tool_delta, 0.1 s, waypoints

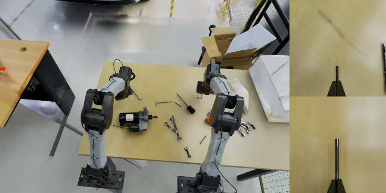R 363 875 611, 7 92 38, 98 0 -19, 5. L -124 874 571, -11 95 29, 92 -1 40, 3. Camera 918, 1 84 55, 100 -1 0

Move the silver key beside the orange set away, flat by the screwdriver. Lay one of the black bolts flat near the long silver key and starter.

R484496523500495502495 L494487523501502498497
